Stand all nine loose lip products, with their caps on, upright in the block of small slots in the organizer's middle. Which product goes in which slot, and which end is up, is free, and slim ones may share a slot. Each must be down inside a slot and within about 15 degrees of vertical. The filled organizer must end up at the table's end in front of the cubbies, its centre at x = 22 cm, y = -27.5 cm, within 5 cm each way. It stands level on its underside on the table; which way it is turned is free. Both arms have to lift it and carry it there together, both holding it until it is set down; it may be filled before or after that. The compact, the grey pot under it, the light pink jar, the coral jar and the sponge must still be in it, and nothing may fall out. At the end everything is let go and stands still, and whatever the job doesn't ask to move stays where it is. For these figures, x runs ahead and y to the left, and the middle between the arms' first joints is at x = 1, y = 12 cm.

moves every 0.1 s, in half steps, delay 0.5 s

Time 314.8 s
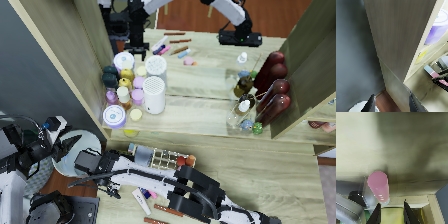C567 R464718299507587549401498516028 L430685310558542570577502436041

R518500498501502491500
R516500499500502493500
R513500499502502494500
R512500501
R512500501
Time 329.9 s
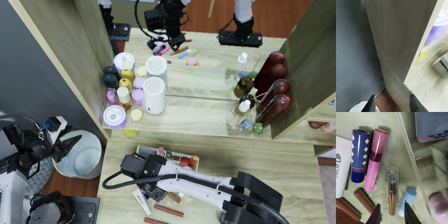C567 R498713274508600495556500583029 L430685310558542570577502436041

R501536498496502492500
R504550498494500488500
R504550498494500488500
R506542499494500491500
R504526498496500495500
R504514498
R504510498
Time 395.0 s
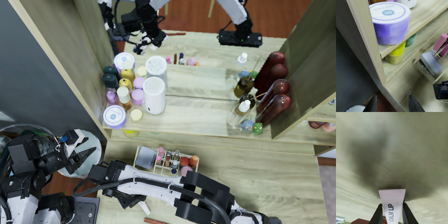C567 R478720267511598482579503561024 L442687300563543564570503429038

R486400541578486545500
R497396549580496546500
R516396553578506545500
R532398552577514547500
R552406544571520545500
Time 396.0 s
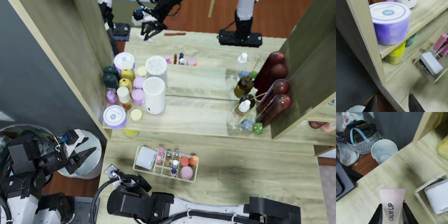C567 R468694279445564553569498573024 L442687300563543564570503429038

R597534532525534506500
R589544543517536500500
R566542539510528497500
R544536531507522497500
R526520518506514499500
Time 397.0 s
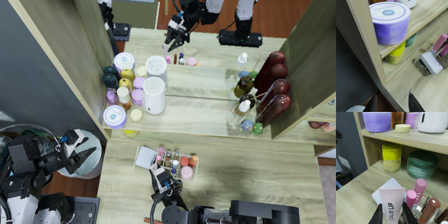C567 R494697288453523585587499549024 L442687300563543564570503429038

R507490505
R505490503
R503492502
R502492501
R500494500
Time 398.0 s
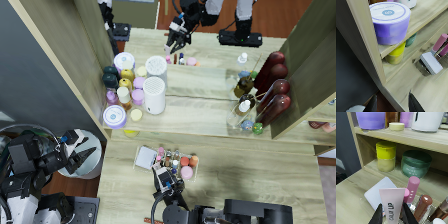C567 R496697289456521587589496546024 L442687300563543564570503429038

hold
R500502503500502503500
R502504504501504506500
R502514504
R505528503498504496500
R506540502496504492500
R506544502496502492500
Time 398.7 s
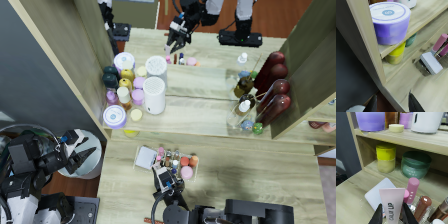C567 R496696289456520587589498546024 L442687300563543564570503429038

R504548501496502495500
R502550501
R502544501
R503538500
R502526501
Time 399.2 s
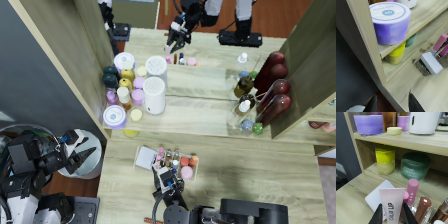C567 R496697289457519588590500544024 L442687300563543564570503429038

R502522501
R502518501
R500516500
R502516501
R500512500
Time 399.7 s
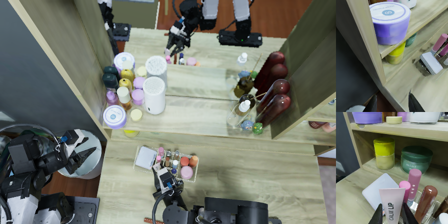C567 R496702289457519588590499544024 L442687300563543564570503429038

R500508500
hold
hold
hold
R497502500501500498515
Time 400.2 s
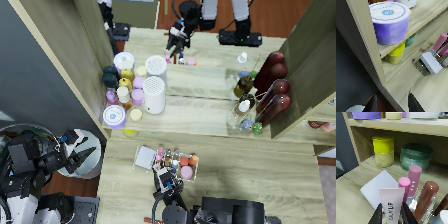C567 R496704289457521588590499544024 L442687300563543564570503429038

R497502500501500498515
R497498500502500501509
R496494499
R494478501503500507500
R492462501504498512500
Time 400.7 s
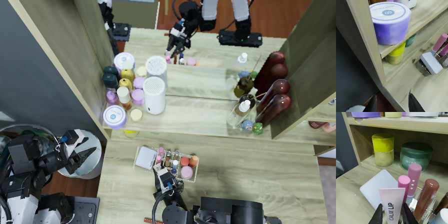C567 R496704289458521588590499543029 L442687300563543564570503429038

R490442500506498512500
R487422501511496512500
R490406500515496510500
R491398499517496507500
R478408499511492498500
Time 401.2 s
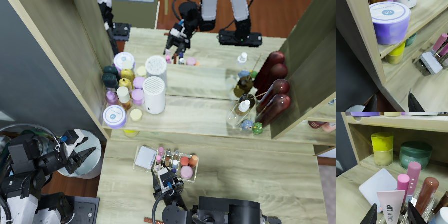C567 R496704290458520588590499543038 L442687300563543564570503429038

R464422499505490489500
R426428497502480484500
R395426492497472483500
R384480484488462465500
R388530475481456450500
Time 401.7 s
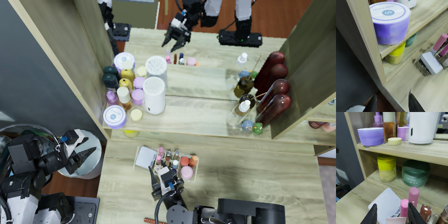C567 R495689290456512589590500545038 L442687300563543564570503429038

R402558463473454444494
R409568453467452443494
R421562432461452448493
R428556415457450450500
R449554403452454449500
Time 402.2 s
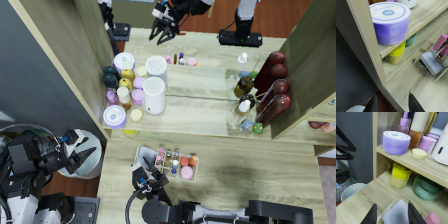C567 R477685289451531581580479556038 L442687300563543564570503429038

R466552393448458449500
R486540380445462449500
R501530371442468450500
R521514370442476450500
R532504371444482448500
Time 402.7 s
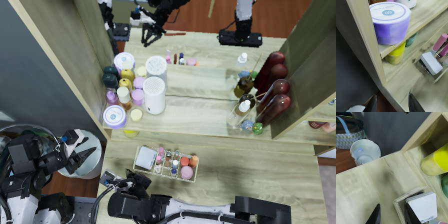C567 R466702280460572556547464580029 L442687300563543564570503429038

R541490382446490452500
R546482390451496455500
R539482410459502464500
R529484425466506471500
R528516464473512479500
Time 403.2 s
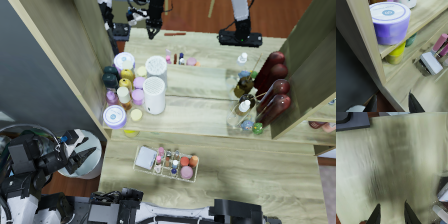C567 R472710260495597522519479596029 L442687300563543564570503429038

R533546499481518482500
R528542502488514486500
R526532501491510489500
R515516489492504494500
R510512485492504497500
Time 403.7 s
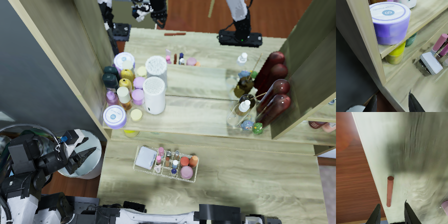C567 R481708247523597501515495599029 L442687300563543564570503429038

R510510485492502497500
R510510485493502495500
R508506489495502497500
R506504492
R503504495
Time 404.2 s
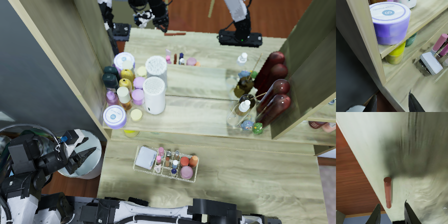C567 R484712250527596497520497598029 L442687300563543564570503429038

hold
hold
hold
R500512497497498498493
R500524497495496497493
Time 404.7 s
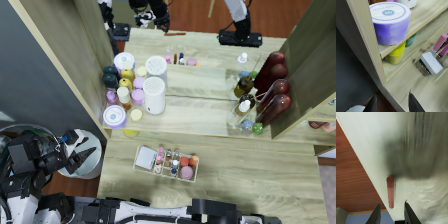C567 R485713249528596494522499598029 L442687300563543564570503429038

R500538497495496494500
R501546498496496492500
R502542501496498492500
R502536501497498493500
R502520501
R500508503
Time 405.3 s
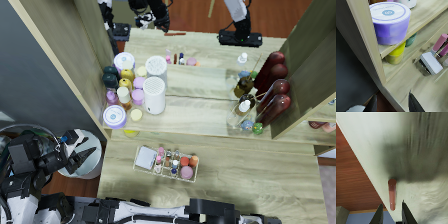C567 R485716248530595493522500597022 L442687300563543564570503429038

hold
hold
R499500502499496502485
R499500502499496502485
R500500503497498500494
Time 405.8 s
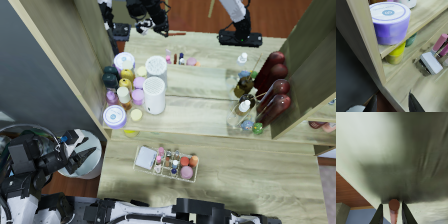C567 R485723248533594492522501597022 L442687300563543564570503429038

R500500503500498500495
R494482501500498507495
R487464501501500513490
R487446501505500518490
R486430502505500523490
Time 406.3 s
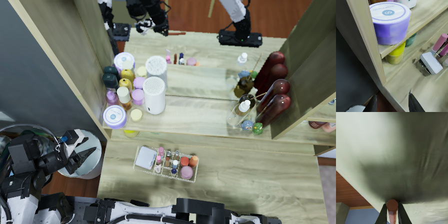C567 R485723248533594492521501598013 L442687300563543564570503429038

R476418503517498542490
R472416502528496551490
R473408496536496564490
R475400494541498573490
R484392513541508578490
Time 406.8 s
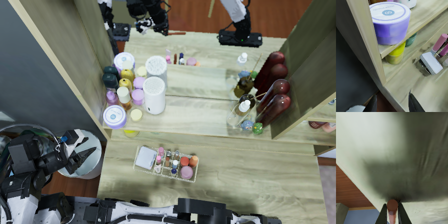C567 R485720248530595492520502598013 L442687300563543564570503429038

R491390533540516579490
R506392571535528579490
R521394595534536577490
R538398603531538578490
R549400603531540578490
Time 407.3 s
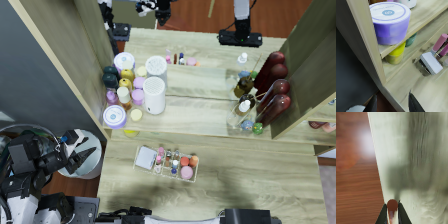C567 R478704245484598509516494599013 L442687300563543564570503429038

R569412600530540575490
R582420602530542572490
R601436603531544564490
R609448602532544559490
R599468589528538544490
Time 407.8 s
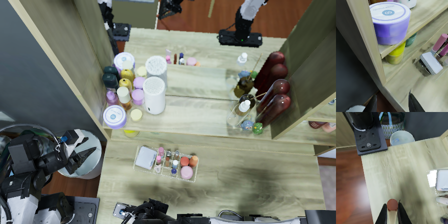C567 R480684258435569532537492593013 L442687300563543564570503429038

R583486576522532528490
R549524552513522506490
R525550534505514493490
R509542519500506493490
R506524512499504494490
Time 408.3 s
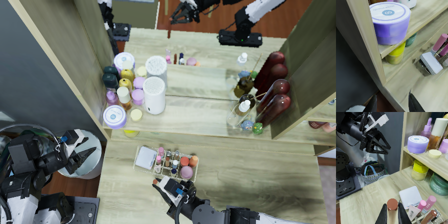C567 R499671277422521559561502579013 L442687300563543564570503429038

R504496505
R500484503
R500484503
R502484504
R500484503
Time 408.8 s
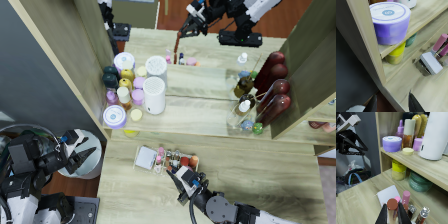C567 R505679284429520567568497573013 L442687300563543564570503429038

R500486503
R500488503
R500490503
R499492502
R499494502
R497496500
R497496500
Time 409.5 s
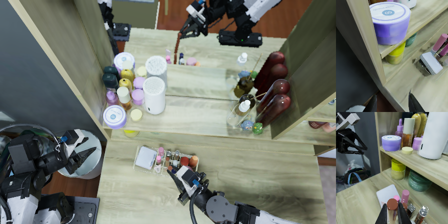C567 R506678284429519567568498573013 L442687300563543564570503429038

R497496500
R499496502
R497496500
R497496500
R497496500
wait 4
R498504503498502499490
R498510506
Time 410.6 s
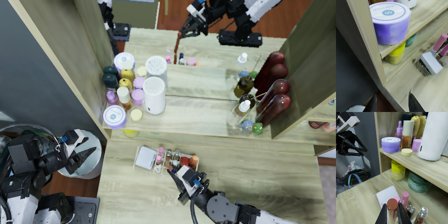C567 R505677284429518568569498573013 L442687300563543564570503429038

R496532509495506494490
R495552511491508489490
R495570514486510485490
R496570512485510487490
R499550509489508492490
R501530506493506495490
R503522507496506499490
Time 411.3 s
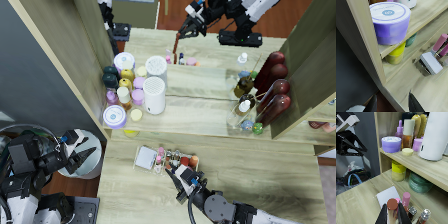C567 R504681285430522568569498572013 L442687300563543564570503429038

R504526505495506497490
R504536505495506494490
R503536507493506495490
R504532505495506497490
R505524503495506497490
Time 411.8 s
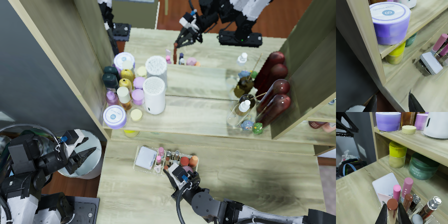C567 R502691287434530569572498570013 L442687300563543564570503429038

R508516503
R508510503
R506506502
R506506502
R506506502
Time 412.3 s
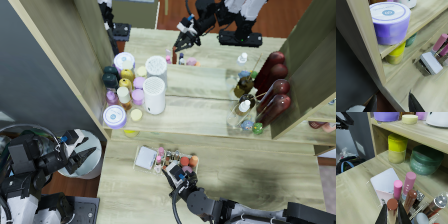C567 R502696288436534569573499568013 L442687300563543564570503429038

R506506502
R504506501
R503506500
R503506500
R503506500
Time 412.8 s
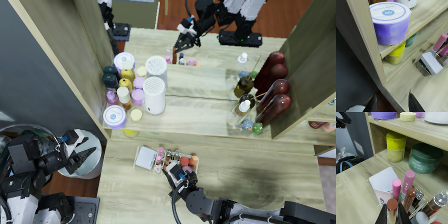C567 R502696288437534570574499567013 L442687300563543564570503429038

R503506500
R503506500
R501504498
R501504498
R503504500
R503504500
R501504498
R501504498
R503504500
R503504500
R501504498
R501504498501498498515
R503502500501500498515
R501502498501500498512
hold
R502480501503500507500
R499462502505500513500
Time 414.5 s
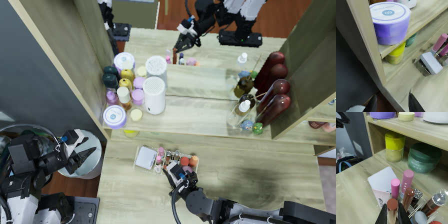C567 R502697288438534570574499567015 L442687300563543564570503429038

R500442500510498517500
R498434499514496515500
R500430497512496511500
R498432496505498506500
R487408491495500514500 L500492500506500502500
R472378488490504525500 L501482498512500504500
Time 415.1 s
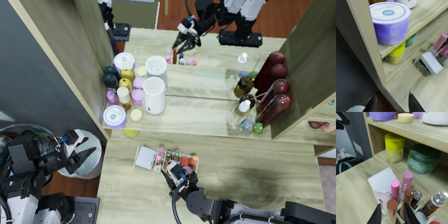C567 R502694288436531571574501567027 L442687300563543564570503429038

R479404471474510526494 L521484488509510504512
R494450457461516521494 L541492477504520505512
R521512466450534509492 L575502460497542508526
R535540481447552502495 L598506451496558509521
R555536509451574507494 L611516446499566512527
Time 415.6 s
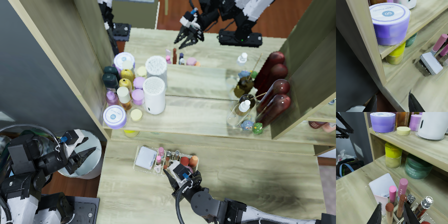C567 R503685287437533570574499567027 L442686300563541566570505429038

R565526529459588513500 L615524449505568513518
R565508536472594519500 L611542451508564513513
R561504535479592519500 L603560455506556512505
R549500532487582518500 L571576465505540511500
R538500529495572518500 L544588469501526513500
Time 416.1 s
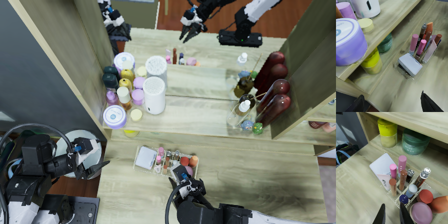C567 R512694281460563567587503549015 L458686291580543542542509410079

R534522521500554514500 L507586490499506512500
R537544514501538508500 L486574510499494509500
R530536509502522504500 L480554508497492508500
R521520505503514502500 L484536501497494508500
R505502506505508503500 L490524498
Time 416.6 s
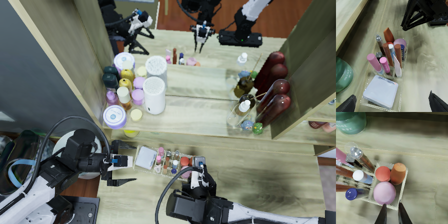C567 R529701285500575566600501498014 L478694285589544512505516401091

R501498506505506503500 L491520496
R501498506505504503500 L491520496
R500496507505504503500 L491522496
R501498506 L492516497
R502498504 L494510498
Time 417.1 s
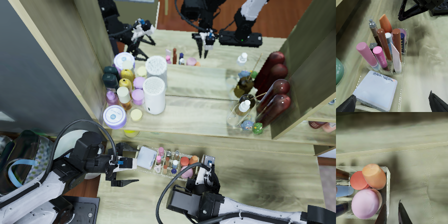C567 R534707286509576565599503483014 L478701286588546513506516401091

L497504500
hold
hold
hold
hold
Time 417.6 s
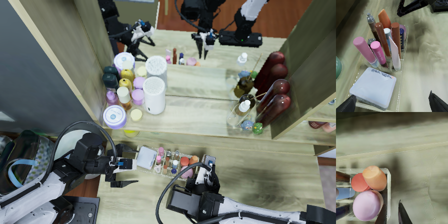C567 R534707286509575566598505482014 L477703286587547513507516401091

R494506501
R488510504500500503500
R488516504
R490518503
R496522502499500494500
R499524502499500492500
R502526501498500489500
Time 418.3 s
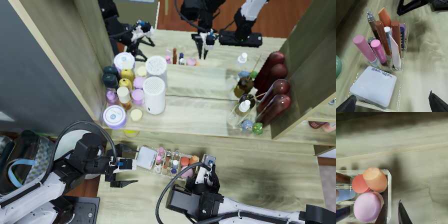C567 R533707287508574566598506481014 L477704286587548514507516402091

R503530500495500489500
R500530497494498491500
R498522496496498495500
R500516497495498497500
R500512497
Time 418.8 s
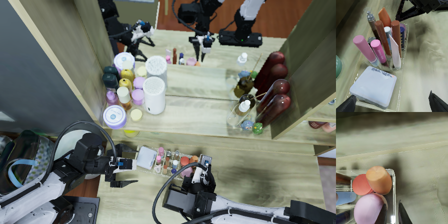C567 R532711288510573568598504481014 L477704286587548514507516402091

R500508497
R499508494
R499506494
R498506496
R498506496497498498495
